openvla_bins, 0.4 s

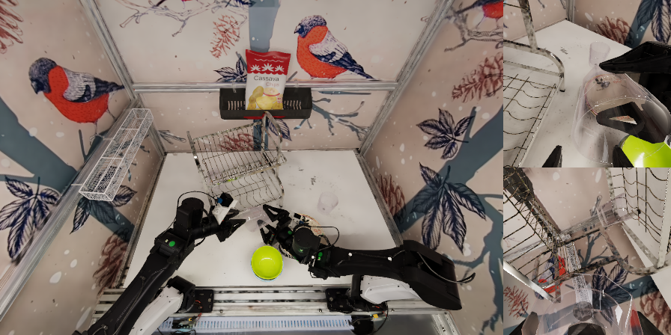R 42 168 737, -65 -53 55, -23 82 52, 71. L -43 168 710, 80 -10 59, 54 56 -63, 38. Camera 898, -1 -64 -77

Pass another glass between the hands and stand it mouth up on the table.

128 127 128 129 128 129 85 143 125 142 125 127 128 0
